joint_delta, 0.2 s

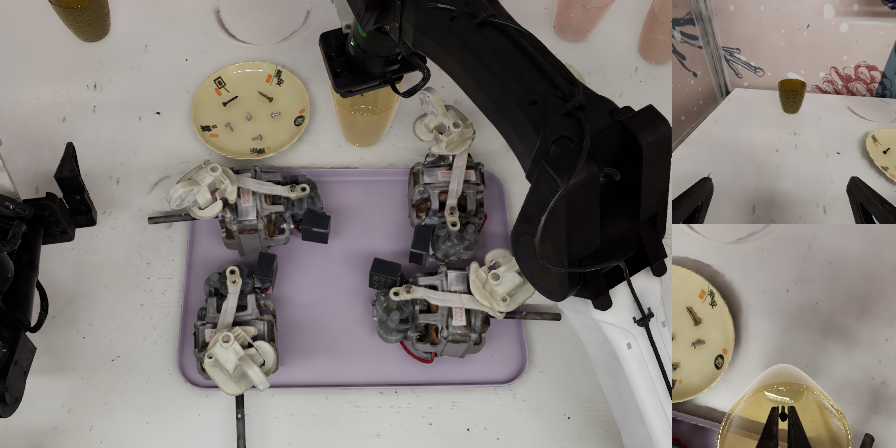R joints 30 145 142 -66 4 10, 502 -35 92, 33 10 -94, 32 -95 1, 5. L joints -1 90 12 70 -9 -1, 368 321 128, 98 13 -16, 14 -99 0, 91. Camera -2 1 728, 44 -1 -90, -1 -100 0

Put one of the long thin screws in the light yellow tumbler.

R498508484524496492495
